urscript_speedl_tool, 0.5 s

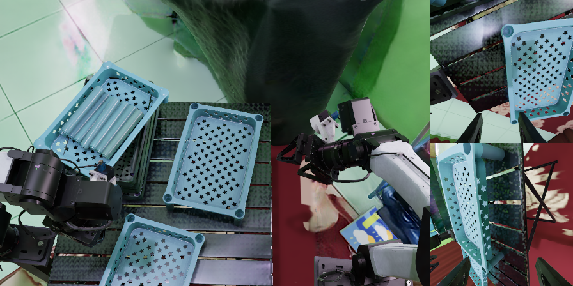R 178 890 422, -67 73 17, 71 69 -17, 74. L -238 841 248, 7 100 -4, 92 -8 -39, 42. Camera 988, 0 88 47, 100 0 0

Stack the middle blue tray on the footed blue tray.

speedl(in_tool([0.001, -0.013, -0.039, -0.01, 0.00, -0.01]), a=5) # right
rq_move(55) # right
speedl(in_tool([-0.050, 0.018, 0.072, -0.03, 0.00, -0.06]), a=5) # left
rq_move(141) # left
